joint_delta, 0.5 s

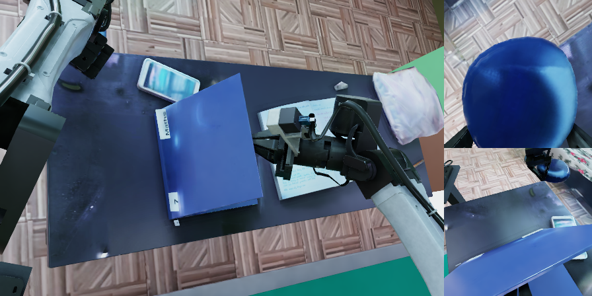R joints 22 97 76 -40 -47 -53, 319 -47 182, 3 81 -58, 100 -3 1, 0. L joints -5 105 77 -43 2 10, 415 273 81, 34 -6 -94, -25 -97 -3, 87. Camera 45 263 726, 38 -41 -83, 16 -85 50

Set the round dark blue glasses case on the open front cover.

R661450482593677755500 L541507540457598708473
